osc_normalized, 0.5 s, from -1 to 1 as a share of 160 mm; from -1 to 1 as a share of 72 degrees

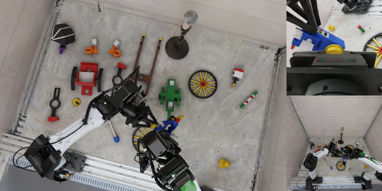R 224 -98 233, 41 8 -91, -47 -84 -29, 32. L 258 -44 186, -24 -87 -44, -49 50 -71, 35. Camera 236 -15 1139, 13 3 -99, 24 -97 0

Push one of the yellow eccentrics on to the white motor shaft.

[0.002, -0.005, -0.001, -0.001, 0.001, -0.003, 0.57, -0.027, -0.057, -0.019, 0.000, 0.008, -0.006, 0.49]
